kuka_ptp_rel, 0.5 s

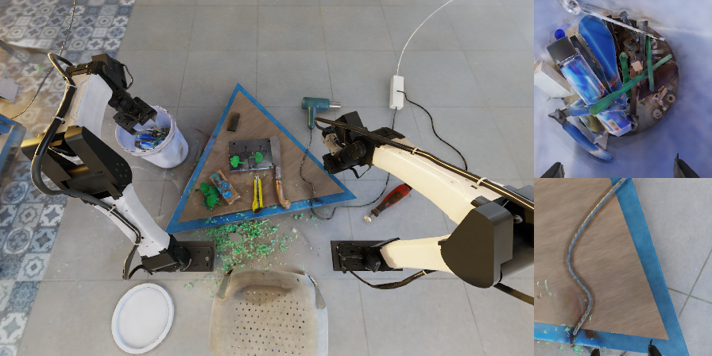R joints 20 95 62 -46 1 0, 307 -197 187, 18 6 -98, 35 -94 0, 27. L joints 16 129 117 -69 -7 -38, 449 465 220, 11 17 -98, 82 -57 0, 64. Camera 60 30 799, 31 0 -95, 0 -100 0

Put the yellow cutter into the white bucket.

R: GRIP(28.1)
L: PTP_REL {A1 -14.60, A2 -17.45, A3 -24.15, A4 2.53, A5 0.73, A6 -0.29}
L: GRIP(64.7)
